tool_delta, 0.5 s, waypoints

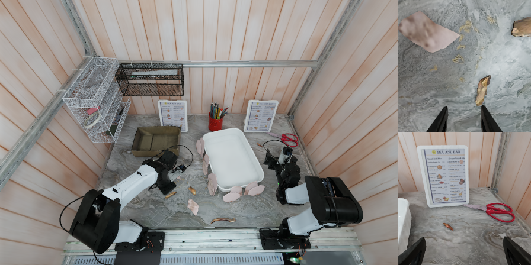R 391 759 478, 15 14 98, 99 1 -15, 94. L -160 823 327, 0 99 13, 64 10 -76, 39. Camera 879, -1 78 63, 100 1 0

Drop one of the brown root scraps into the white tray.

L496520498489491515497
